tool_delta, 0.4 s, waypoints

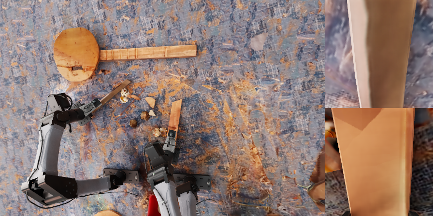R -113 783 -286, 0 100 5, 98 1 -19, 50. L -530 783 -123, -5 100 0, 59 2 -81, 28. Camera 803, -19 98 -12, 98 19 0

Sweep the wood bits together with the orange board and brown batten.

R452406494501491525498 L527556487504500529498
